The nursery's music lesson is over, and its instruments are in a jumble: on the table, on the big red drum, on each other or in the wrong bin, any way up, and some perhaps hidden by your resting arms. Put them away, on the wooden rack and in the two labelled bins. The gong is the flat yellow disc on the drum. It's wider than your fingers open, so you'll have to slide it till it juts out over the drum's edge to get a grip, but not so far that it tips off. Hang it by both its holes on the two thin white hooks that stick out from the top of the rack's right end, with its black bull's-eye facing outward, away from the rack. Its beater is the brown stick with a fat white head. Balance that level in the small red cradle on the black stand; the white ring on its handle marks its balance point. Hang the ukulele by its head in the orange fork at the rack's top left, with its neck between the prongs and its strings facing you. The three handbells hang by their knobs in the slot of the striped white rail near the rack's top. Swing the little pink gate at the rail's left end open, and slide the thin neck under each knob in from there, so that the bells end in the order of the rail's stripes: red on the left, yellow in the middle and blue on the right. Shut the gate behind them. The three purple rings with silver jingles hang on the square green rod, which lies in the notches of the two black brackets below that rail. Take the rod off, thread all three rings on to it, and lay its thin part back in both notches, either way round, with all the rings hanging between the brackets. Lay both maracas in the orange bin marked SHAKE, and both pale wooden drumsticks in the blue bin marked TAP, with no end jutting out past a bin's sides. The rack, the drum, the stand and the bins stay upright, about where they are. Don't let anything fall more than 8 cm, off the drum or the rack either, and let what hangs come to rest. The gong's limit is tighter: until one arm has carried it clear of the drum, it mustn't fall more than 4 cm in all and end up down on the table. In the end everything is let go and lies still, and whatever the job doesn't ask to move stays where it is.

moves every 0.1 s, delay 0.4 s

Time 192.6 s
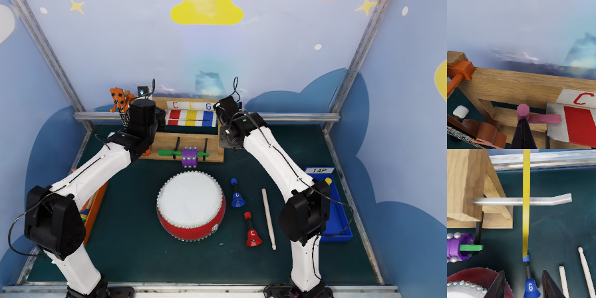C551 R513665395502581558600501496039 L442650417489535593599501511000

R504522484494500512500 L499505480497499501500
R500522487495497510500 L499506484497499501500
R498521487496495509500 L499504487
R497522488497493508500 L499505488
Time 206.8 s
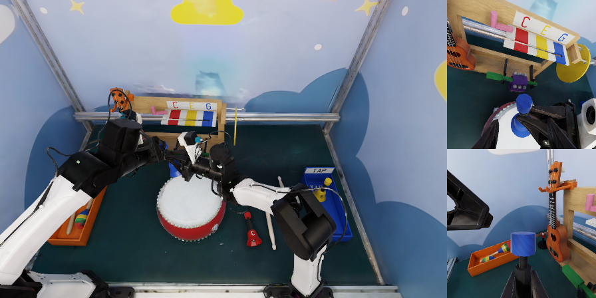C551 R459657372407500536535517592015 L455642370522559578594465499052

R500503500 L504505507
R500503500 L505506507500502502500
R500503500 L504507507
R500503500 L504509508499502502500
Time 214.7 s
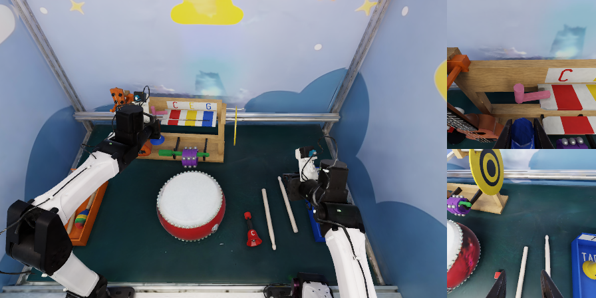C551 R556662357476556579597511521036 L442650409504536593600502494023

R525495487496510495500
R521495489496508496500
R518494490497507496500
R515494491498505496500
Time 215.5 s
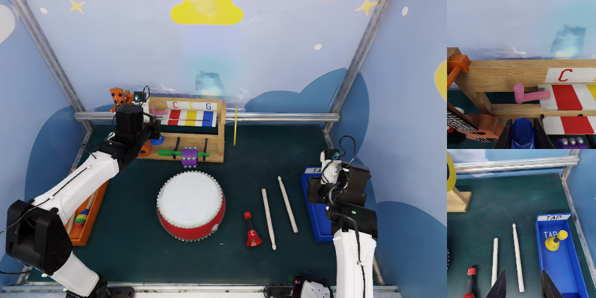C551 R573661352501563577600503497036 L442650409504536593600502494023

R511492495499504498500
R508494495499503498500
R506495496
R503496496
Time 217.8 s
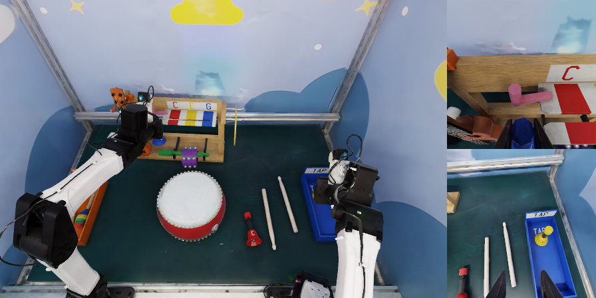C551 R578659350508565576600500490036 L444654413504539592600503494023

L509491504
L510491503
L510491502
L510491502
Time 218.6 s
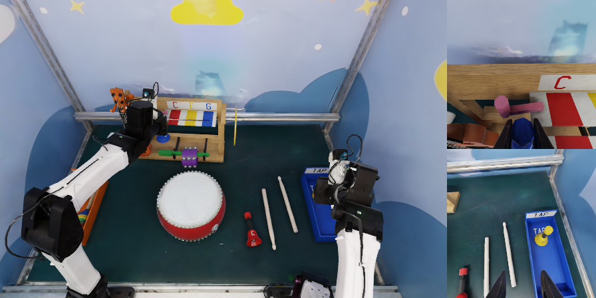C551 R578659350508565576600500490036 L447653415504539592600502495023

L504492502
L504492502
L503493502
L501495501
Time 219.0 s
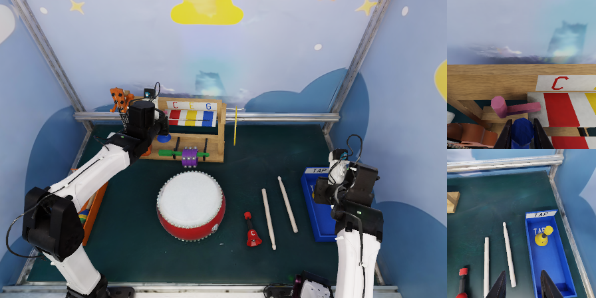C551 R578659350508565576600500490036 L448653415504538592600502495023

L500498501
hold
hold
hold
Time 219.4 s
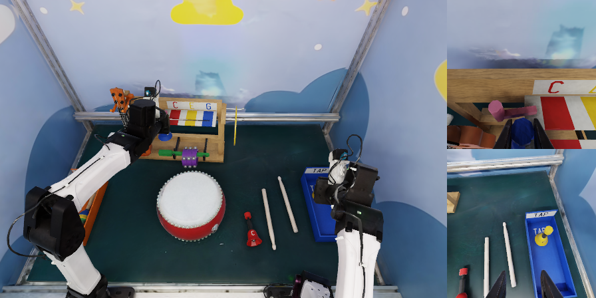C551 R578659350508565576600500490036 L449651416504537593600501495023

hold
hold
L500502500501501500490
L500505500
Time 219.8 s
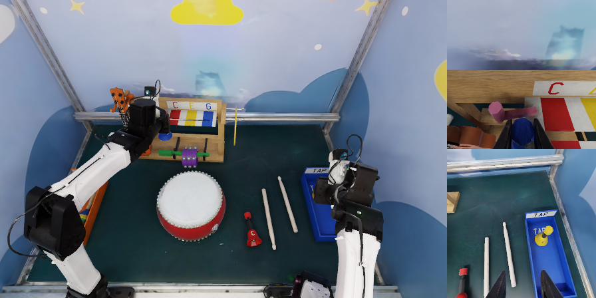C551 R578659350508565576600500490036 L449651416504538593600501495023

L499505500
L499505500
L499506500
L499507499
L499507499
L500505499
hold
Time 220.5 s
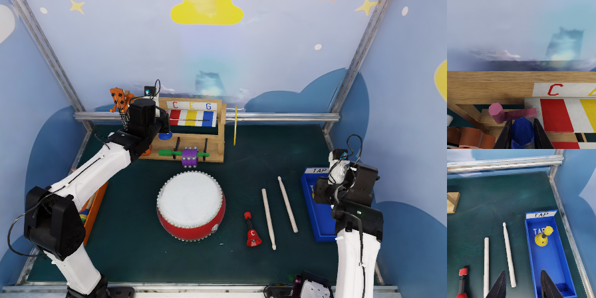C551 R578659350508565576600500490036 L449650416504537593600501495023

L501498499
L504499499
L507499498
L509499498
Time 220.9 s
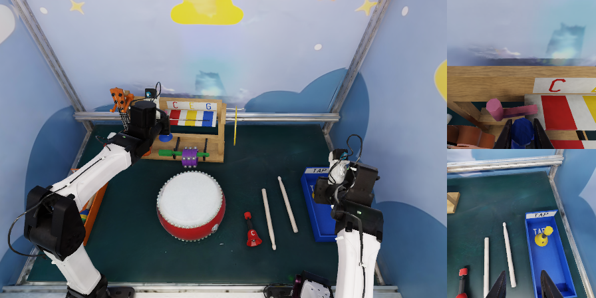C551 R578659350508565576600500490036 L449653416504537593600501495023

L511499499
L514499499500499500490
L516499500
L521499500
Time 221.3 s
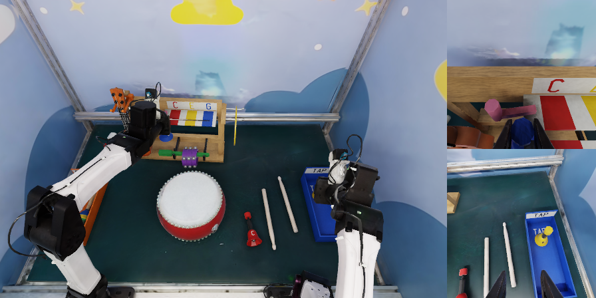C551 R578659350508565576600500490036 L449653416505537593600501494023

L527499500
L529500499
L525500499
L523500500498497499490
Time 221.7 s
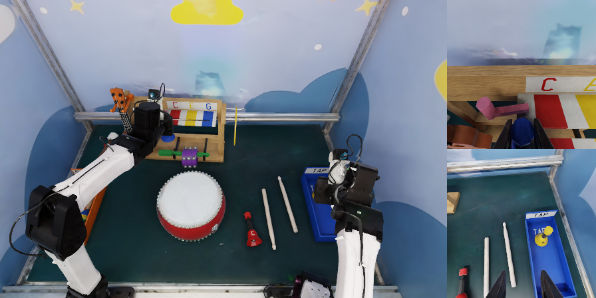C551 R578659350508565576600500490036 L452653415504536593600502495023

L522500500498496500490
L522501499498496500490
L520501499498496500490
L518502499498496501490
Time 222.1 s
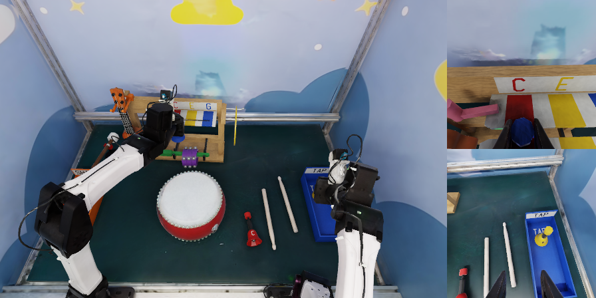C551 R578659350508565576600500490036 L462653415507536593600501492023

L519501500498496501490
L519501499498496501490
L519501499498496501490
L519502499498496501490
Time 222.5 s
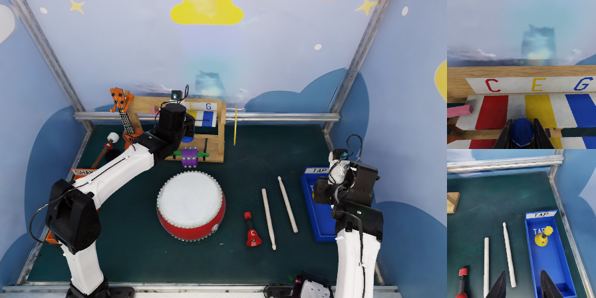C551 R578659350508565576600500490036 L470653414507536593600501492023

L519502499498496501490
L517502500498496501490
L515503499498497501490
L511503499499496501490
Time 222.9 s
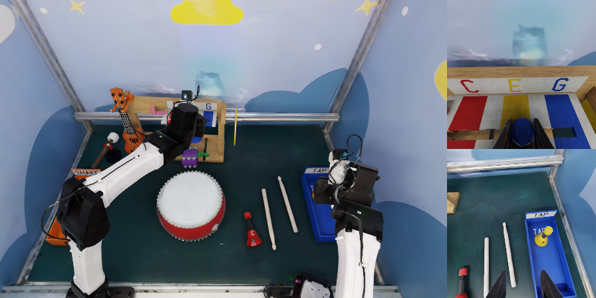C551 R578659350508565576600500490036 L478652414507536593600501492023

L505503499499496501490
L504502500499496501490
L504500501499497501490
L507500501
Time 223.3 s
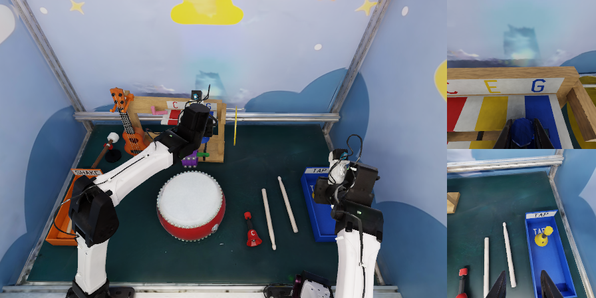C551 R578659350508565576600500490036 L485652414507537593600501492023

L508500500
L508501499
L506502499
L502502500
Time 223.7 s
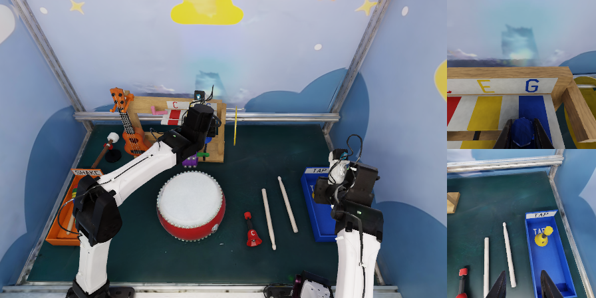C551 R578659350508565576600500490036 L487652414507536593600501493023

L499503500499497501490
L498503500
L498502500
L498503500
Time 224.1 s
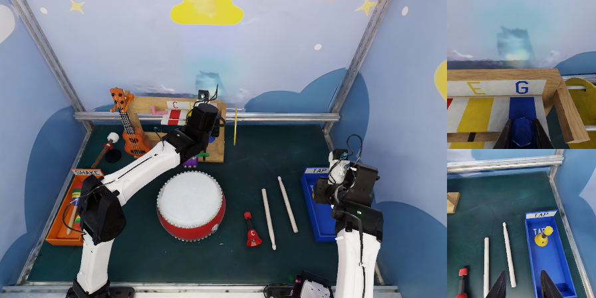C551 R578659350508565576600500490036 L490652414508536593600500492023

L499502500
hold
hold
hold
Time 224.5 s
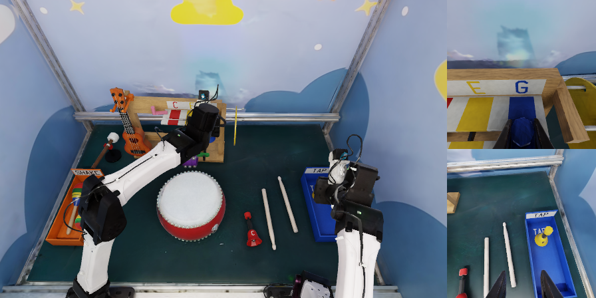C551 R578659350508565576600500490036 L490652414507536593600500492023

hold
hold
R507504509504502499500 L500499501500501500518
R514507517507503498500 L500500501500501500518
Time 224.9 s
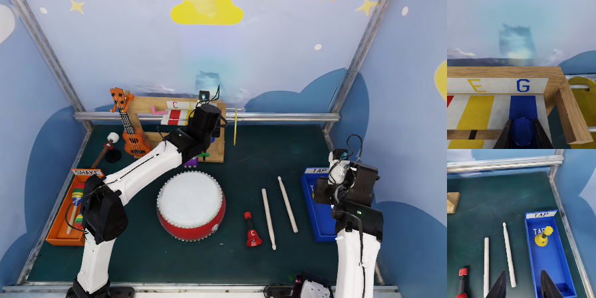C551 R578659350508565576600500490036 L490653414505537593600501495023

R522520523508505498516 L500500500500501500516
R526530524508506498516
R524529522508505498509
R523528520509504498500 L499500496
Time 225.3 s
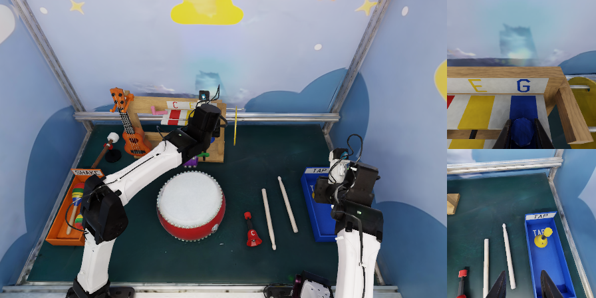C551 R579658351509563577599499490036 L490652414504537593600501495031

R523526519510504498500 L499498491500500500500
R522526518510503498500 L499497487
R518527517509502499500 L498494482
R514524515509501499500 L497487479
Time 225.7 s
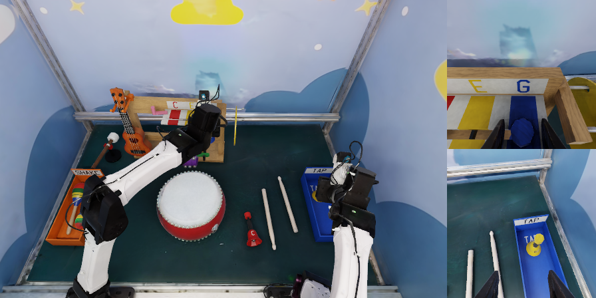C551 R587668357515559579599498483052 L490652414505537593600501495039

R510519512508500499500 L495485479
R508515510508500499500 L494484482
R505509507506499499500 L493488487
R501509504504499500500 L493490488
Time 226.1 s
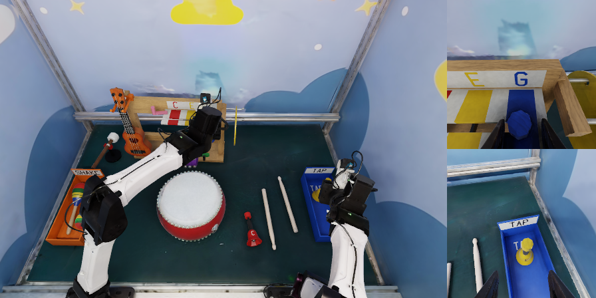C551 R594679361521555581597497477052 L490654412505538592600502494039

R498511502502498501500 L494492488
R496515500500498502500 L495492488
R495519499499498503500 L495491487
R495519498499498503500 L494491487
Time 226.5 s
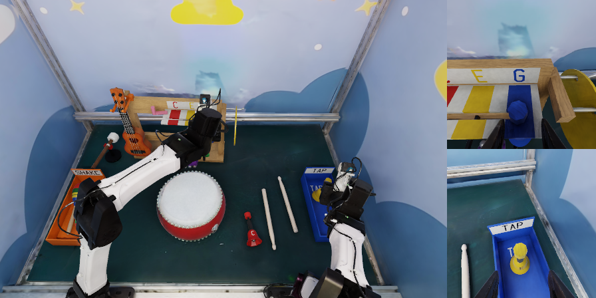C551 R598683364523550584597497475052 L491651408506537593600502493039

R495518498499498503500 L493491487
R496517498499498504500 L493491488
R496514498499498503500 L493493489
R495512497499498503500 L493494491
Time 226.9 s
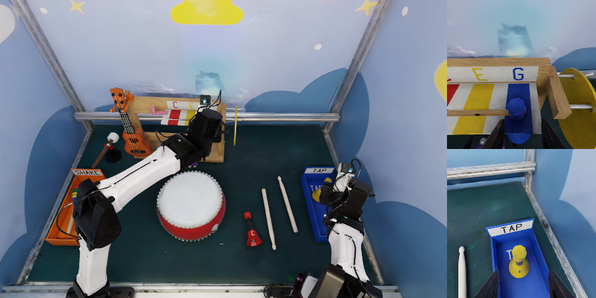C551 R598685365524549584597496475052 L491651407506537593600501493039

R494511497499498503500 L493495492
R494510497499498503500 L493495492
R494511497499498503500 L494495492
R494511497499498503500 L495495493
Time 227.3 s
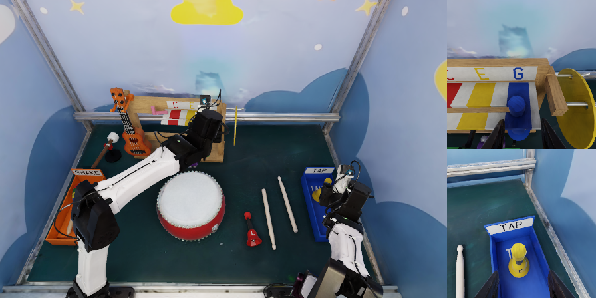C551 R599687365523549584597497475052 L491650405506537593600501493039

R495509497499499503500 L497496496
R498505498 L498499499
L499503500
L500503501
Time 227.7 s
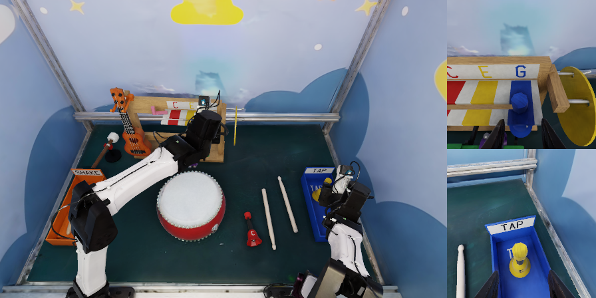C551 R598688365522549584597498476052 L490649404505537593600501494039

L500503501
hold
hold
R502502509501501499500
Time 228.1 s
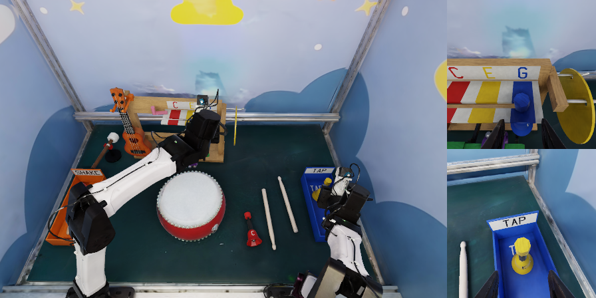C551 R597689364520550584597500477052 L489648403505537593600501495039

R505503518502502498500
R506506522
R507504522502502498500
R508496520503502497500
R508492519504502497500
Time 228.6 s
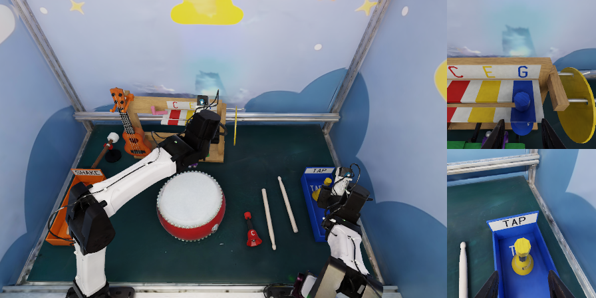C551 R598691365520550584597500476052 L489648403505537593600501495039

R508489519504502496500
R507489517504501496500
R506488514503502497500
R506490512503501497500
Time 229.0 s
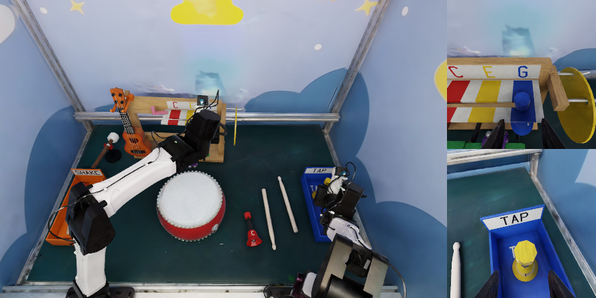C551 R598697369519553583597502477052 L489648403505537593600501495039

R505491513502501497500
R506494513502501498500
R505494512
R505491510502501497500
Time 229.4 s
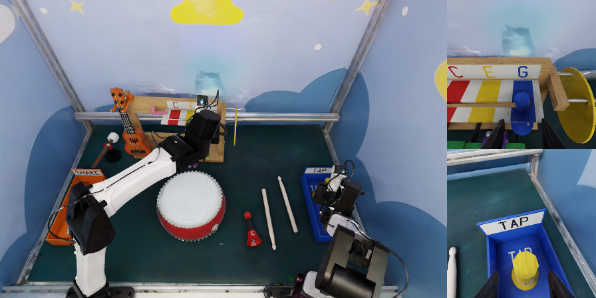C551 R598698372519552583597502477052 L489648403505537593600501495039

R504489509502501497500
R504487508502501497500
R504488508502501497500
R504489507502501497500
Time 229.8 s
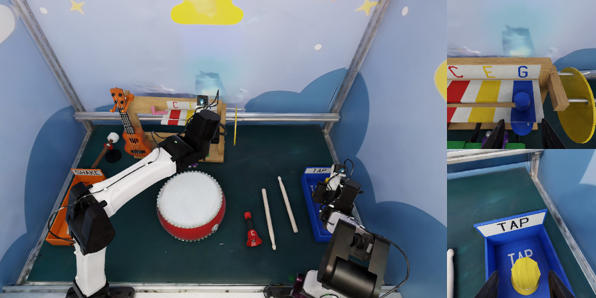C551 R599700373519553583597502477052 L489648403505537593600501495039

R504490507502501497500
R503492505501501498500
R502496503
hold
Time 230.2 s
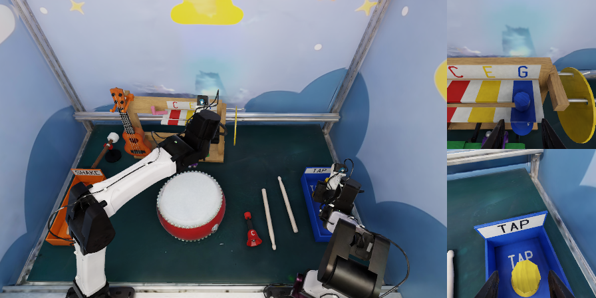C551 R599699374519552583597502477052 L489648403505537593600501495039

hold
hold
hold
hold
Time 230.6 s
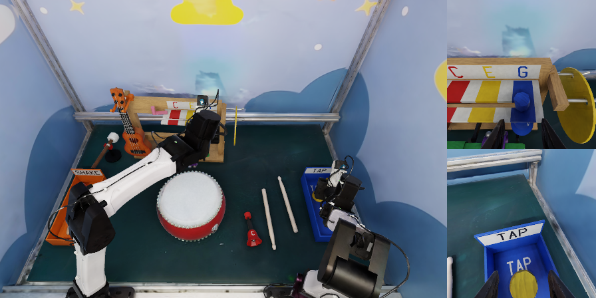C551 R600696376521550584597500476052 L489648403505537593600501495039

hold
hold
hold
hold
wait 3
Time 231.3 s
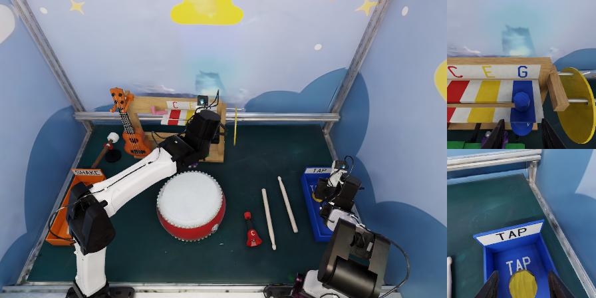C551 R600697376521551584597500476052 L489649403505537593600501495039

R500499500501500500460 L504498493501507499500
R501499500501500500460 L507496486503513498500
R501499500501500500467 L505497473505520498506
R501499500500500499478 L503486463509524496506
R501500500500500499478 L500475457513526493500
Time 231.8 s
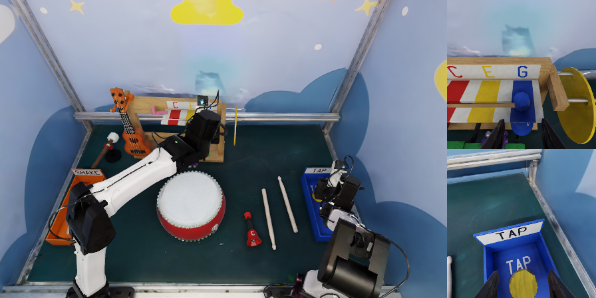C551 R600697376521551583597500476043 L490649403505537593600501494039

R501499500501500500478 L501469457516527492500
R500493498499500500490 L501473456518527492500
R499486496497500501490 L502479457519526493500
R498473497498499498490 L500482457520525494500
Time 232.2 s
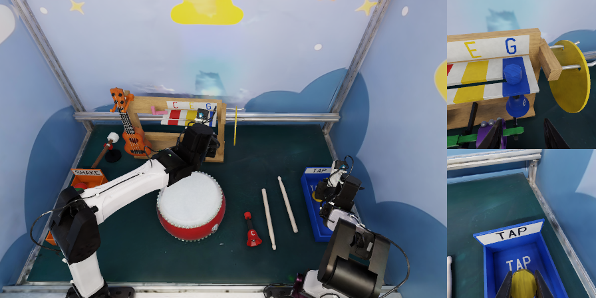C551 R600697376521551583597500476023 L490657397517540590598503481044

R497462498500499495490 L499481458521524494500
R488456500503496492490 L498478462521522495500
R478458501504493491490 L498477466521519495500
R475464501504491491490 L498478471520516495500
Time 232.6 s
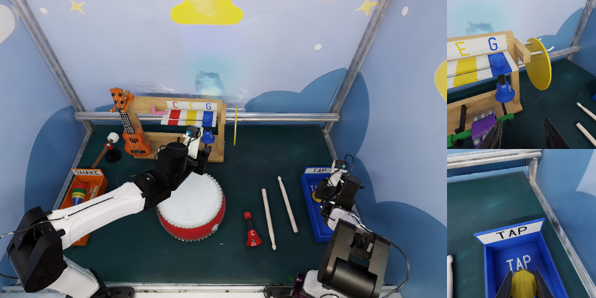C551 R600696375520553582597500476023 L488656381543527586589502455044

R469470501504490495490 L498483476517514496500
R466473501504489498490 L498486481516512497500
R460473502504488501490 L497486484515510497500
R472478501504492501490 L497486487512508498500
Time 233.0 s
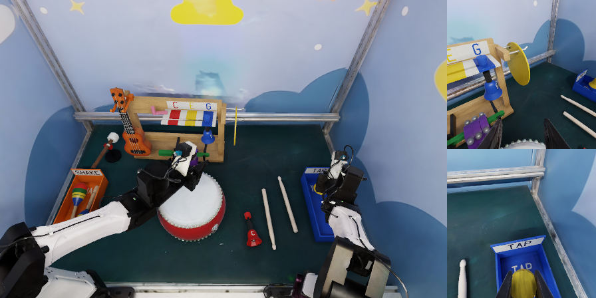C551 R596683377519548585598495481023 L487657370560514579579507439044

R469478501504491503490 L497488491509506498500
R465479500503489504490 L497490495507504499500
R456476500503487506490 L497497498506503500500
R452472500504486507490 L497499498504502500500
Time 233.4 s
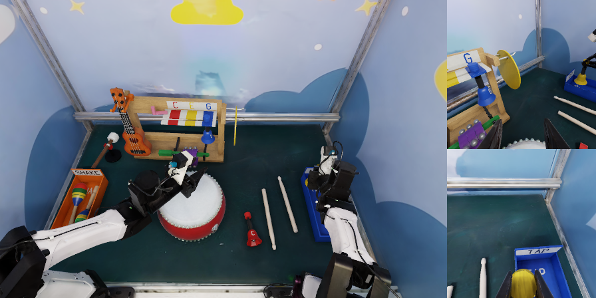C551 R587678377512546588599493490023 L487657366568506573572512432044

R452473499504486507490 L497500498503501500500
R453476498503486508490 L497500498
R453477497502486508490 L497500498
R453477496502486508490 L497500498
